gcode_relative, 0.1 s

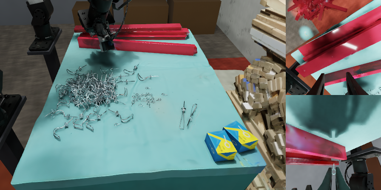R 209 121 76, -32 50 -80, -87 -50 4, 7. L 235 244 113, 4 7 -100, 87 -49 0, 37. Camera 331 -604 391, 6 76 -64, 100 -7 0

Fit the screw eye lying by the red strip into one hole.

T1 G91 G1 X0.3 Y-0.3 Z-2.6 A0.0 B-0.2 C-0.1 S2.0
T2 G91 G1 X0.0 Y0.0 Z0.0 A0.0 B0.0 C0.0 S36.5
